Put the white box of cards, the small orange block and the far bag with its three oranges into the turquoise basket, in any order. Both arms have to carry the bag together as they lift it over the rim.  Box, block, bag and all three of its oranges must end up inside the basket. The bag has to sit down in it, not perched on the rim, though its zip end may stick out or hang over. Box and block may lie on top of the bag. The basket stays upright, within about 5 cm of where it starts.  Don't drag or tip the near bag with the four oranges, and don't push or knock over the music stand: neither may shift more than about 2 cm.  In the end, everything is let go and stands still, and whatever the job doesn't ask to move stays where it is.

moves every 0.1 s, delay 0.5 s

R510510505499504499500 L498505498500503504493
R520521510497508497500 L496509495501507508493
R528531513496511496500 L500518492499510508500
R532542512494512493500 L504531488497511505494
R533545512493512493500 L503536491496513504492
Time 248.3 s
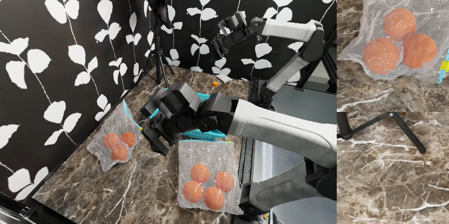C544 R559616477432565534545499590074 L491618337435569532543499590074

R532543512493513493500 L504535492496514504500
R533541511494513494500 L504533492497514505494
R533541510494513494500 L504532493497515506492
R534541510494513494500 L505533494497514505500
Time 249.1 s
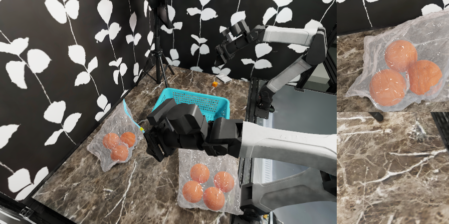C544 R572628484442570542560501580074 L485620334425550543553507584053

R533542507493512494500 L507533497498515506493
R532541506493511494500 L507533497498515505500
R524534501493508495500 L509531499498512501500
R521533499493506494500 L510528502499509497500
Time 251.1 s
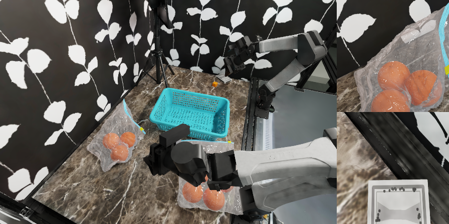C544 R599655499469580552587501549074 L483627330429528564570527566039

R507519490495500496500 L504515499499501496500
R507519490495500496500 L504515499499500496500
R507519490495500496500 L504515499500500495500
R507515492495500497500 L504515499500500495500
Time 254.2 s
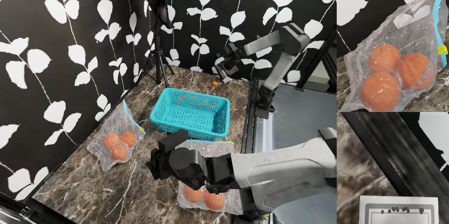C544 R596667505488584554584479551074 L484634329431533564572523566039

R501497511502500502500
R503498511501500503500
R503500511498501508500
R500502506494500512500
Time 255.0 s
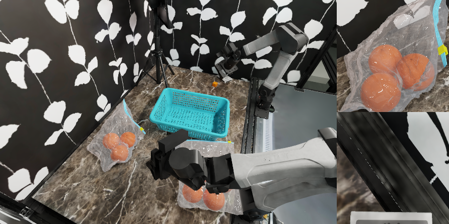C544 R597667510487582556584479550074 L484634329431533564572523566039

R490501497498497505460
R493501499499498503460
R494501499500498503460
R495500500500499502460
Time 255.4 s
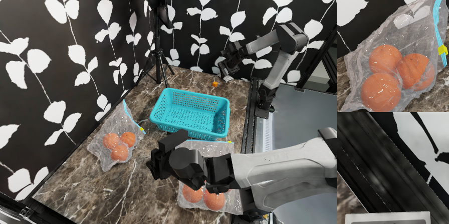C544 R599668512478583551587493548074 L484634329431533564572523566039

R495501499500499502460
R495501499
R495501499
R495501499
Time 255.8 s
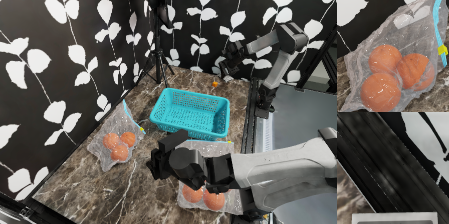C544 R598668511474584548587498550064 L484634329431533564572523566039

R495501499
R496501499
R497501499
R498501499
R498501499
R498501499
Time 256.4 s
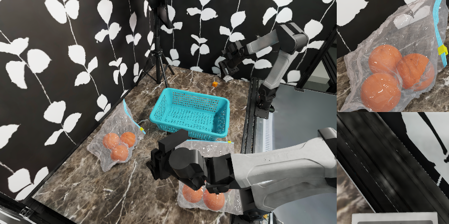C544 R598668511473583549587498550064 L484634329431533564572523566039

R498501499
R499501499
hold
R499501499
R499501498
R499501498
R498482496
R497463494499499501490
R491456485501496501490
R481451485506494503490
R475450483509493504490
R476456480508494504490
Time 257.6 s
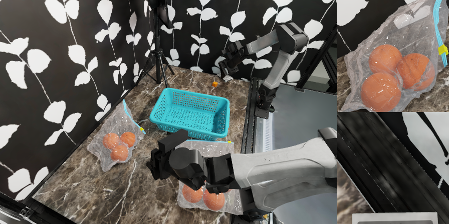C544 R598668511473583548586499550064 L484634329431533564572523566039

R478460478508495504490
R479463476508495503490
R486469487508498503490
R488470487508499502490
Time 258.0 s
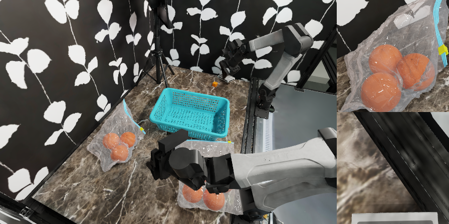C544 R597664503473587540584501554064 L484634329431533564572523566039

R488471483507499501490
R484468475507497502490
R487469488508499503490
R486467489509500504490
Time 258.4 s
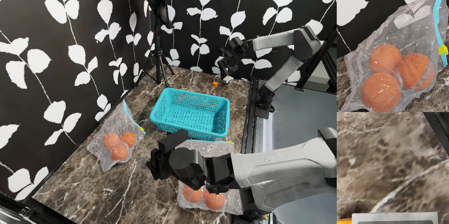C544 R589656490465586536576504565064 L484634329431533564572523566039

R485466485509499503490
R481464476508497504490
R485467489508500505490
R485467489508501506490
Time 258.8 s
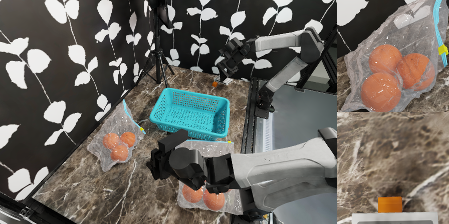C544 R585653480463587532570504571064 L484634329431533564572523566039

R485467483508500505490
R481465475507497505490
R484467487507500506490
R484468487507501506490
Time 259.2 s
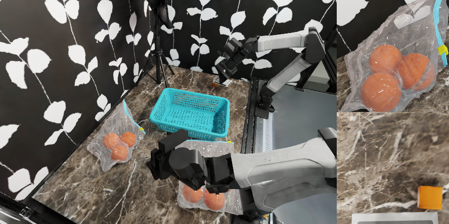C544 R580649470461587530564503577064 L484634329431533564572523566039

R484470482507499505490
R480469474506497505490
R484474485506500505490
R484476485505501505490
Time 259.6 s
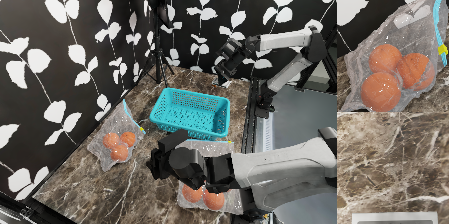C544 R576645461459587527558502581064 L484634329431533564572523566039

R483477481505500504490
R478475472505497505490
R483477483505499506490
R483478483505500506490
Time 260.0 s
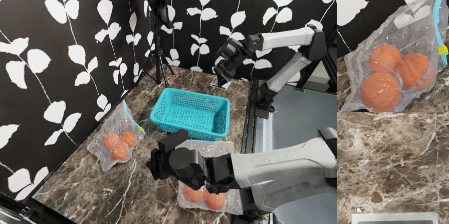C544 R572641453456586526552501585064 L484634329431533564572523566039

R482479480505499505490
R477479470504497505490
R483480482504499506490
R482481482503499506490
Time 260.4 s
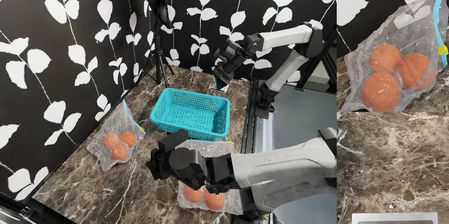C544 R567638442454586522545501589064 L484634329431533564572523566039

R480481478504498506490
R476482468503496506490
R482483479503498506490
R482483480503499506490
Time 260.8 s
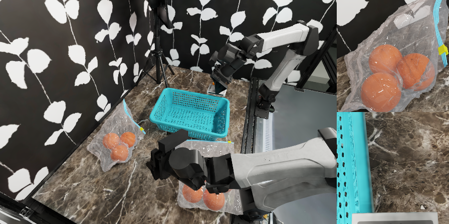C544 R562637432453586520539500592064 L484634329431533564572523566039

R478482476503498506490
R475483467503495506490
R481484477503497506490
R482487478503498506490
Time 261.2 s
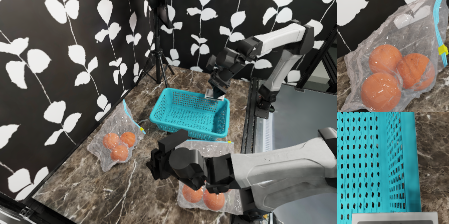C544 R558637423452586517533500594064 L484634329431533564572523566039

R478489475503497507490
R476491470502496507490
R478500471502496506490
R479507473502497506490
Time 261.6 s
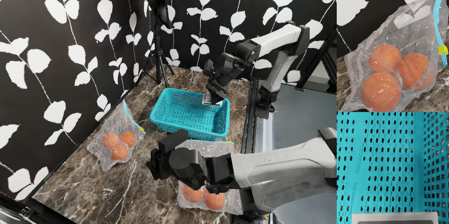C544 R553637413451586513526500596064 L484634329431533564572523566039

R483503482502499506490
R487510489502500506490
R489516495502502506490
R494523499503502504490
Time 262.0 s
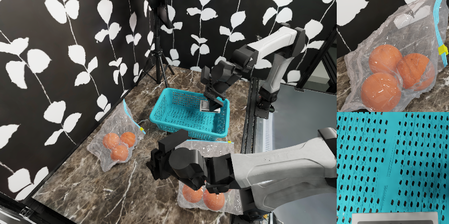C544 R548640402450586510519500598064 L484634329431533564572523566039

R501533503505502500490
R501531503505502501490
R500524503504502502490
R500518503504502502490
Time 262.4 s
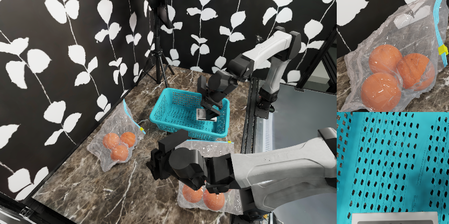C544 R543645395447584506514502599064 L484634329431533564572523566039

R498513504504503502490
R498510504504503503490
R498508504504502503490
R499506505504502503490
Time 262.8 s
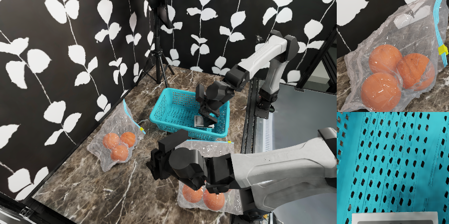C544 R543657394447584506514502599064 L484634329431533564572523566039

R498506505504502503490
R498505505504502502490
R498506505504502502490
R498504504504502502490
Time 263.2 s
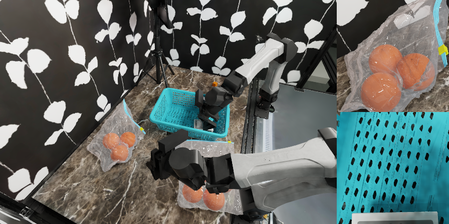C544 R543663394447585506514502599064 L484634329431533564572523566039

R498501505504502502490
R498499505504502502490
R498499505504502502514
R498499505504502503511
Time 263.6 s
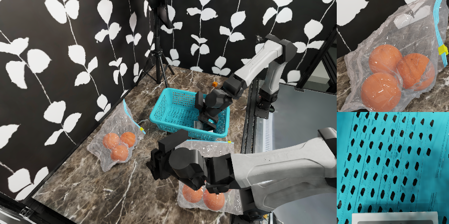C544 R543665394447584506514502599064 L484634329431533564572523566039

R498499505504502503510
R499499504504502502500
R499498503503502502500
R499497502503502502500
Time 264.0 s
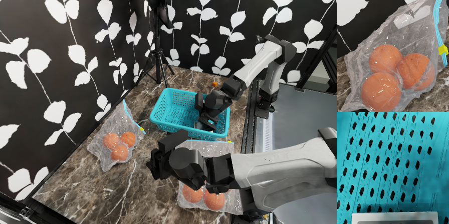C544 R543666394447584506514502599064 L484634329431533564572523566039

R499497502503502502500
R499497502503501501500
R498497503502501501500
R498497503
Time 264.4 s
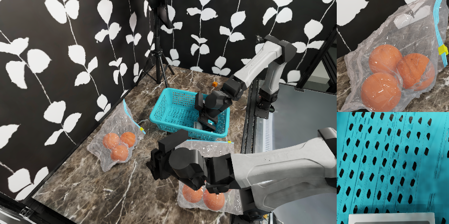C544 R543667394446584507515501599073 L484634329431533564572523566039

R498497503502501502500
R498497503
R498497503
R499497503
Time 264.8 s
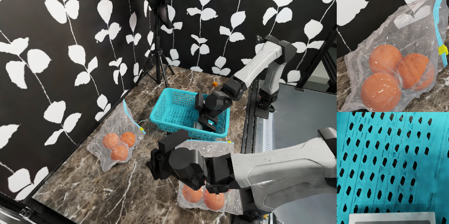C544 R543667394446584508515500599073 L484634329431533564572523566039

R498497503
R499497503
R499497502
R499497502
R499497502
R499497502
R499497502
R499497502
R499497501
R500497500
R500497500
R500475500
R500453500
R495432498498501503500
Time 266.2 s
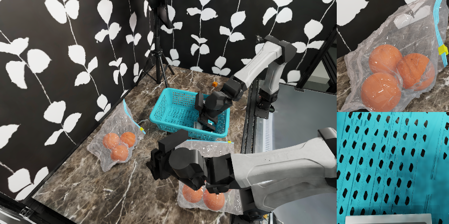C544 R543667395445583509516499599073 L484634329431533564572523566039

R484414493495501509500
R483429492493501511500
R490440502494502509500
R502451514496504504500
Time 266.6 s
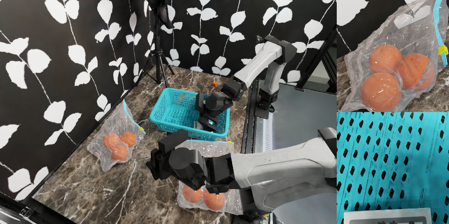C544 R546667396450586512516495599073 L484634329431533564572523566039

R508457526496505502500
R506457531493507504500
R505463528493506504500
R511475529493505502500
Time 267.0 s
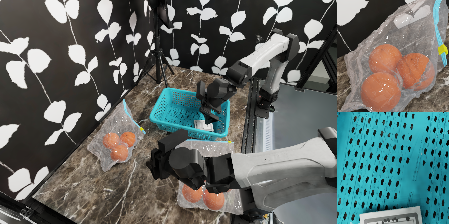C544 R545650396449585512516495599073 L484634329431533564572523566039

R517486531494505499500
R522492537495505497500
R522492538495505497500
R523491537495504498500
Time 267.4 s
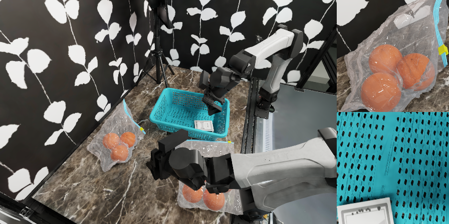C544 R548642404451586515521495598073 L484634329431533564572523566039

R523491536495503498500
R523493536496503497500
R523495536496503497500
R522497535496503497500
